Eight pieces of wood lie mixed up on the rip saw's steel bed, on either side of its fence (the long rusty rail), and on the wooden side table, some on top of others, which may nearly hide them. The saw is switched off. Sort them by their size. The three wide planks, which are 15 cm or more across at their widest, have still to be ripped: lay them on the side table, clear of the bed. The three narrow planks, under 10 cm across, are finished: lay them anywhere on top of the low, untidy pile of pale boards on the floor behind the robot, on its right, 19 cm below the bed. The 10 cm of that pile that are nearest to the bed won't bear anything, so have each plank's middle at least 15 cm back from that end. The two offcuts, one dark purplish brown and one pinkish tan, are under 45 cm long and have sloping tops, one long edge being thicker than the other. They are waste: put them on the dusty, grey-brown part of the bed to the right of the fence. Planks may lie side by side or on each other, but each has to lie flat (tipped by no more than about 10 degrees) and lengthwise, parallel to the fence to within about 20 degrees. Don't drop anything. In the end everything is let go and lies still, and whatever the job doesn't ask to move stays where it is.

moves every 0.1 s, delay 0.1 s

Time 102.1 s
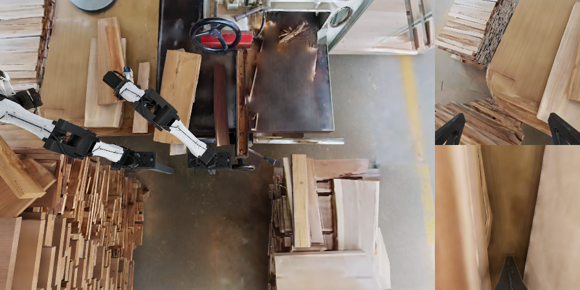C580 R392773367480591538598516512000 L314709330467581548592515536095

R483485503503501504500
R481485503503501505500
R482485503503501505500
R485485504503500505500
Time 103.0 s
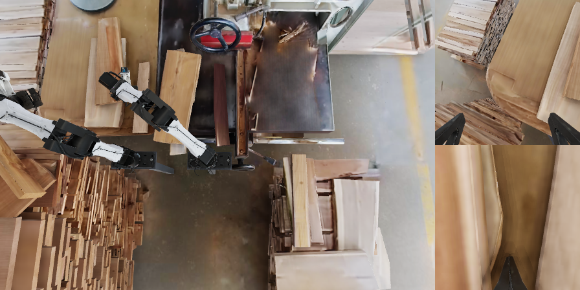C580 R389773366481591538598516510000 L314709330467581548592515536095

R489486504504499504500
R490486505503499504500
R492487505503500504500
R495489506503500503500
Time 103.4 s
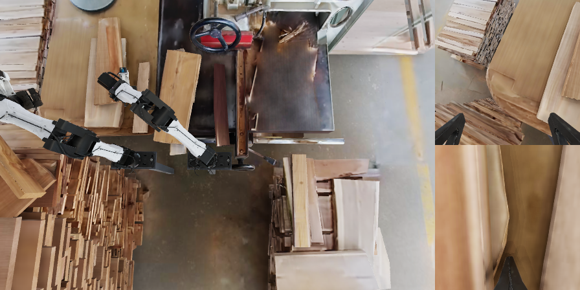C580 R387772366480590538598517510000 L314709330467581548592515536095

R497492505502500502500
R498493504
R499493503
R499493503
R499493503
R499493503
R499493503
R499493503
R499494503
R499494503
R499494503
R498494503
R498494502
R498495502
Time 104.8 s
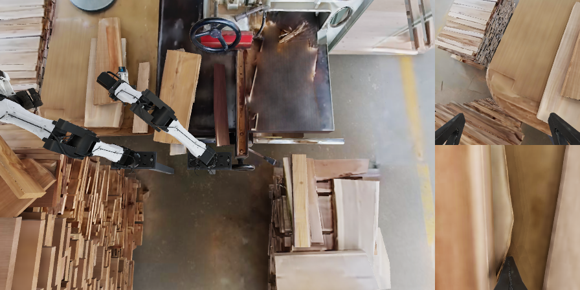C580 R387771367479590539598518511000 L314709330467581548592515536095

R498496501
R499498501
hold
hold
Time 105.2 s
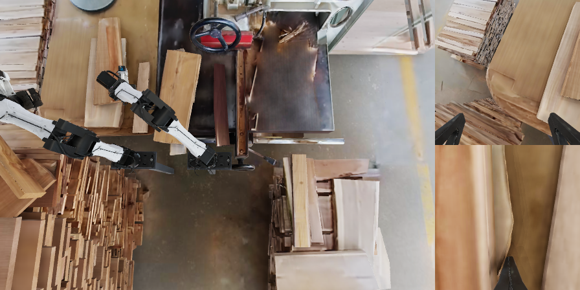C580 R387770367479589540598519510000 L314709330467581548592515536095

hold
R501490499500501498514
R504479499500501496508
R507468498501502494511
R509462495500503493505
R523477487498504488521
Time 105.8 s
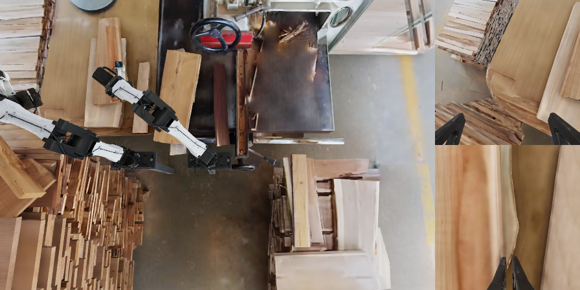C580 R385760370478587544597520510011 L314709330467581548592515536095

R535496481495505483517
R547518477493505480529
R550527478493505480521
R544529480493505483511
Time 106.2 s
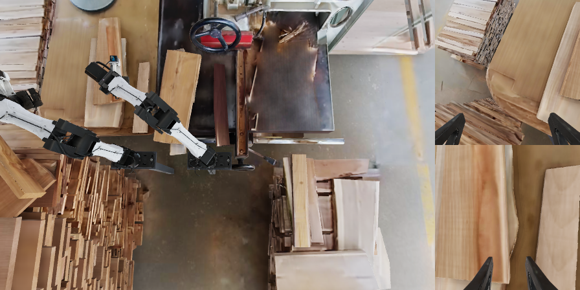C580 R387750369480586546598517509044 L314709330467581548592515536095

R542527482494505484536
R539525484495505486535
R539525484495504486519
R536523486495504487500
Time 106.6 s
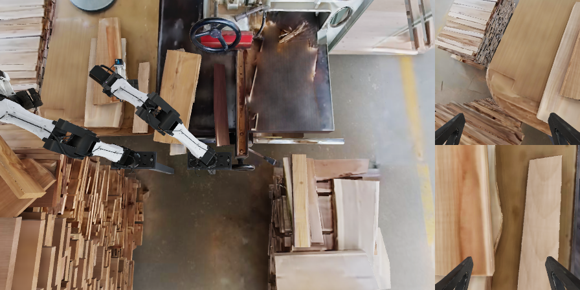C580 R394752365487588545599511507084 L314709330467581548592515536095

R532522488496504488500
R531522488496504488500
R532523487495504488500
R532523488495504488500
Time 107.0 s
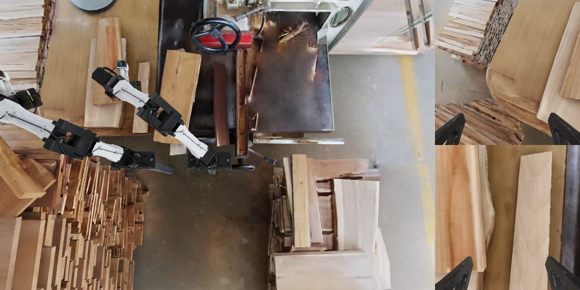C580 R397752364489588545599510506084 L314709330467581548592515536095

R530522488495504488500
R528522489496504489500
R526522490496504489500
R526522490495503489500
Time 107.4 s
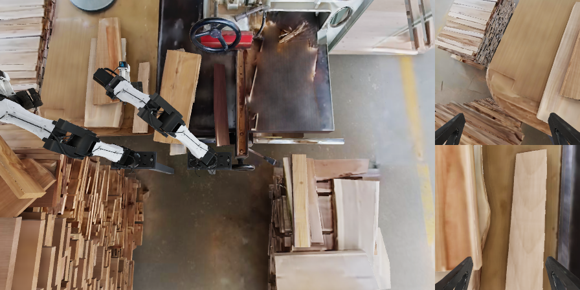C580 R398752364490588545599509505084 L314709330467581548592515536095

R524521491495503489500
R524521491495503489500
R522520491495503490500
R517517493496502492500
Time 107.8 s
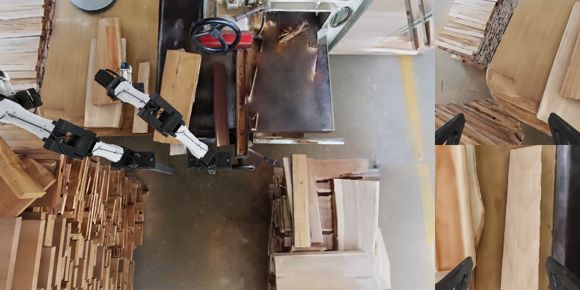C580 R401754363494589545600505504084 L314709330467581548592515536095

R511512495497501495500
R505508498498500497500
R502506499
R500505500
